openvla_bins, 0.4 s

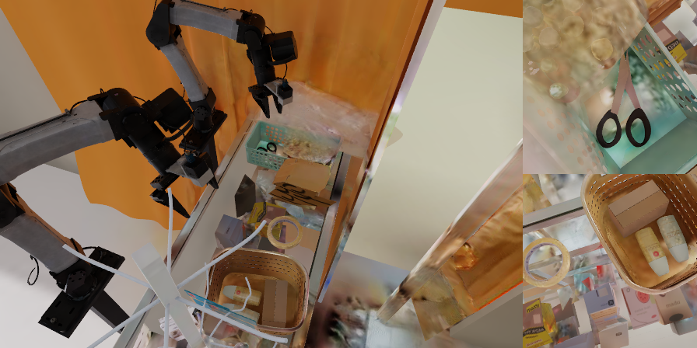R -131 52 708, 56 75 34, -60 66 -46, 88. L 37 -189 1013, 22 85 47, -86 39 -31, 40. Camera 820, 0 -64 -77

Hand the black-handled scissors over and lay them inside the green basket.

128 128 128 128 128 128 238 129 128 128 128 127 128 107
